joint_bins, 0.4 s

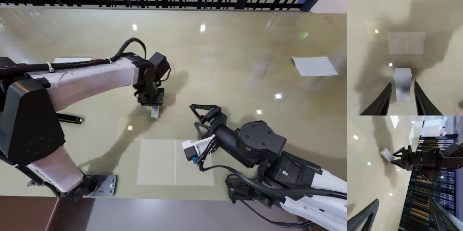R joints 52 49 21 9 9 -88, 216 -75 173, 69 64 -33, 22 25 94, 91. L joints -34 116 85 -54 0 -33, 331 85 44, 9 -5 -99, -3 -100 5, 40. Camera 53 -5 549, 41 1 -91, 2 -100 0

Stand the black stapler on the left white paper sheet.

127 129 128 128 127 128 255 128 128 128 128 128 128 157
